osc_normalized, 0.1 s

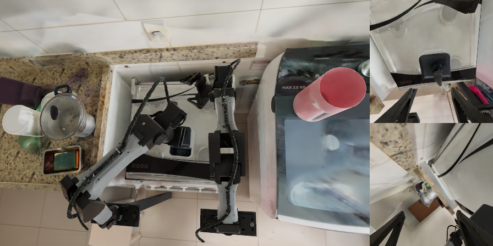R 510 -66 97, 22 89 -39, -56 -21 -80, 92. L 314 -26 144, 14 -1 -99, -19 -98 -2, 71. Camera 172 -212 937, 23 17 -96, 3 -99 -16

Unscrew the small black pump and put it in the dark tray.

[0.000, 0.000, 0.000, 0.000, 0.000, 0.000, -0.99, 0.002, -0.001, -0.003, 0.000, 0.000, 0.000, -0.51]
